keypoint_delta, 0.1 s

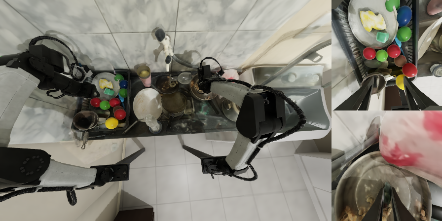R 322 583 358, 52 72 46, 62 6 -79, 17. L -375 456 215, 1 99 15, 99 0 -11, 63. Camera 666, 3 96 27, 100 -3 0

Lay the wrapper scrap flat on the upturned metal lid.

R499509499505499496499498503 L500500500505500500496500501
